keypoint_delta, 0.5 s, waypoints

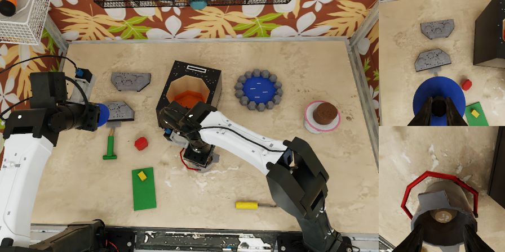R -3 798 251, 3 100 -3, 41 1 91, 52. L -298 651 334, 9 84 53, 98 3 -21, 20. Camera 866, -5 91 40, 100 5 0

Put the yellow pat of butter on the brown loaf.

R443462472445499567480487544 L500500500480499504520501496
